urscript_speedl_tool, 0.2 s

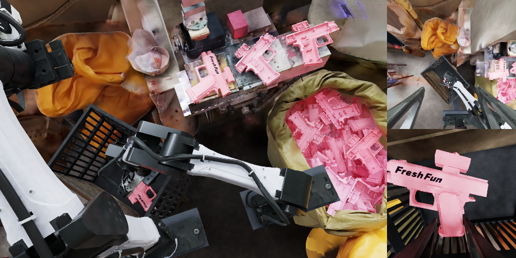R -290 1007 165, -11 98 -15, -78 1 63, 47. L -329 423 265, -14 88 45, 95 0 30, 92. Camera 694, -11 94 32, 99 12 0

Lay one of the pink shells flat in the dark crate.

speedl(in_tool([-0.012, -0.001, 0.095, -0.01, 0.03, 0.02]), a=5) # right
rq_move(164) # right
speedl(in_tool([0.000, 0.000, 0.000, 0.00, 0.00, 0.00]), a=5) # left
rq_move(0) # left
